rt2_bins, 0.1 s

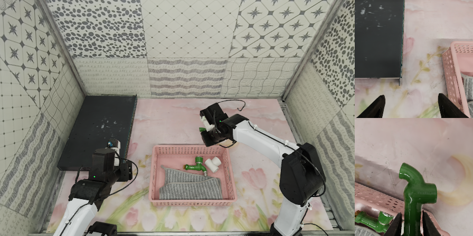R 388 -87 119, 40 12 -91, 39 -92 5, 27. L 249 274 147, 68 -7 -73, -1 -100 8, 70. Camera -117 65 886, 63 -1 -78, -1 -100 1

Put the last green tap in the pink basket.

0 123 136 130 128 129 137 255 128 128 128 128 128 128 55
